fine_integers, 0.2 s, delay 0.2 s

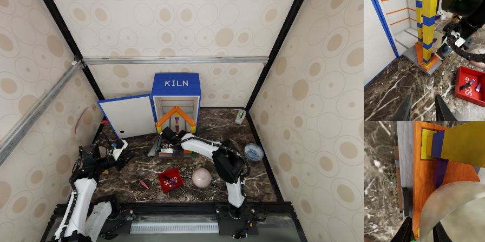R 314 -11 90, 37 3 -93, 93 6 37, 26. L 231 222 199, 60 -68 -42, -75 -66 0, 32. Camera -145 -36 907, 64 0 -77, -1 -100 0
31365,-1120,8986,19519,20911,4016,2580,23094,22175,19935,21218,-9598,13492,3162

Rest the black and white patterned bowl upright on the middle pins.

30149,-1482,11611,19517,20918,3967,2656,23105,22176,19932,21218,-9605,13495,3182
